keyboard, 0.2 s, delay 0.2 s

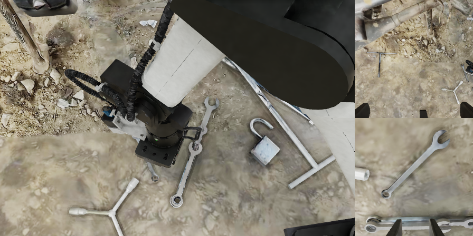R -6 639 230, 1 100 1, 36 -1 93, 29. L -364 189 220, -6 88 47, 99 0 13, 94. Camera 698, 3 90 43, 100 -3 0

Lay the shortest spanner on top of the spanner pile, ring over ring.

R> a10 f7 w3 i1 e14 x1
